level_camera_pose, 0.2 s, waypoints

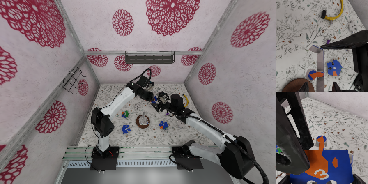R 144 590 383, -67 43 60, 69 8 72, 80. L 110 554 389, 63 76 14, 66 -44 -61, 33. Camera 799, 0 77 64, 100 0 0
R536647346433543560569508572080 L527639347563576514566456439033

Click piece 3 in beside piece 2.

R536647346433543560569508572039 L527639347563576514566457439000
